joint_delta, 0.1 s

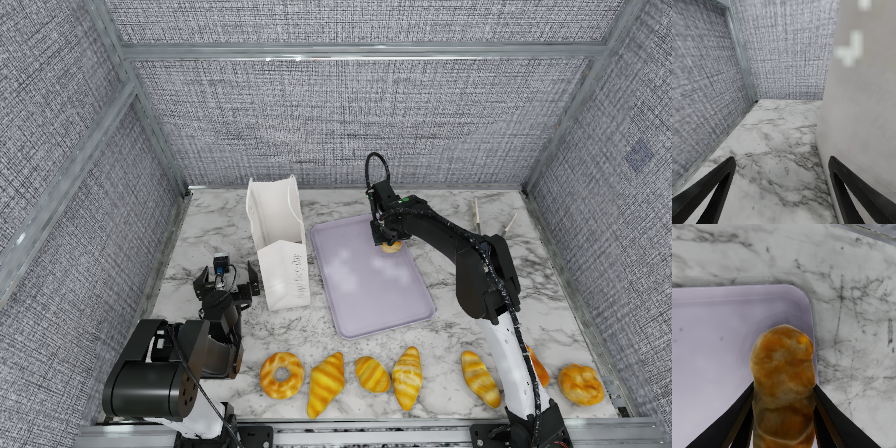R joints 28 140 119 -47 15 15, 520 -81 47, 45 -7 -89, 13 -98 14, 50. L joints -1 88 9 71 -13 3, 356 333 134, 97 20 -14, 19 -98 -8, 93. Camera -111 75 880, 63 0 -78, -1 -100 0

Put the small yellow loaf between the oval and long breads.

R540279237588529565497
